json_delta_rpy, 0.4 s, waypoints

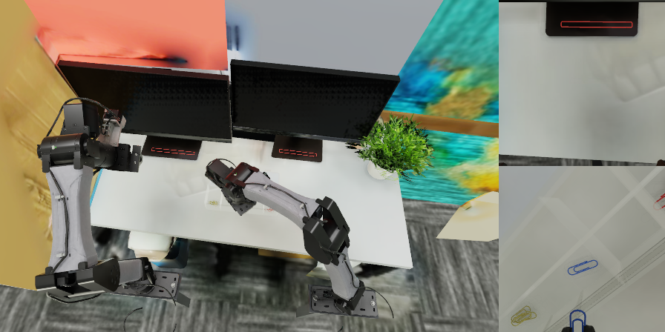R 265 39 89, 21 -1 -98, -71 -68 -15, 8. L 274 359 305, 48 2 -88, 0 -100 -2, 91. Camera -107 -3 966, 51 2 -86, 8 -100 2

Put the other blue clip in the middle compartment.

{"right": {"position": {"x": 9.8, "y": 1.9, "z": -2.2}, "rotation": {"roll": -1.9, "pitch": -0.5, "yaw": -0.5}, "grip": 0.03}, "left": {"position": {"x": 0.0, "y": -0.1, "z": 0.0}, "rotation": {"roll": -0.1, "pitch": 0.0, "yaw": 0.0}, "grip": 1.00}}
